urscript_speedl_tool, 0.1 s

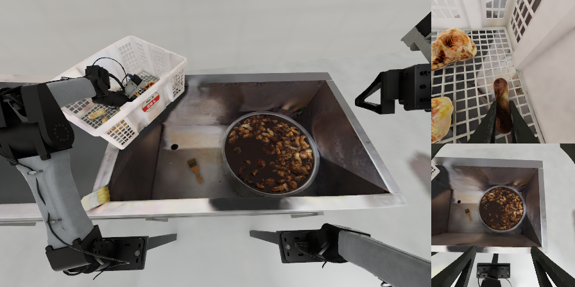R 339 234 223, 0 87 50, 100 -3 4, 90. L -307 551 479, 56 73 39, 69 -16 -70, 20. Camera 564, 1 88 47, 100 -1 0

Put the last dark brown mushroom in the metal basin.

speedl(in_tool([0.000, 0.000, 0.000, 0.00, 0.00, 0.00]), a=5) # right
rq_move(7) # right
speedl(in_tool([0.007, 0.001, -0.007, 0.04, 0.06, 0.05]), a=5) # left
rq_move(202) # left
